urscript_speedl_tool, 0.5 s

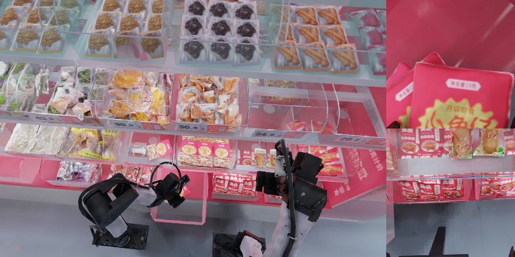R 287 669 250, 6 88 48, 99 -1 -11, 92. L -52 1021 324, 39 86 34, 60 5 -80, 86. Camera 1065, 2 82 57, 100 -2 0

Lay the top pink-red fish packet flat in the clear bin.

speedl(in_tool([0.000, 0.000, 0.000, 0.00, 0.00, 0.00]), a=5) # right
rq_move(0) # right
speedl(in_tool([-0.001, -0.002, 0.000, 0.01, -0.01, -0.01]), a=5) # left
rq_move(41) # left
